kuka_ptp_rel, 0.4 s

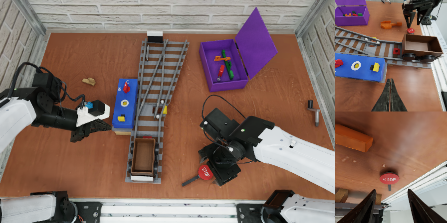R joints 44 78 44 -53 -17 105, 123 -120 50, -17 25 -95, -87 -49 3, 65. L joints 3 81 51 -58 49 87, 234 188 120, 6 -76 -65, -100 -9 2, 0. Camera -6 6 716, 44 0 -90, 1 -100 0

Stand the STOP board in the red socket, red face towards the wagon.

R: PTP_REL {A1 0.33, A2 1.38, A3 -2.47, A4 4.17, A5 0.02, A6 0.79}
R: GRIP(66.2)
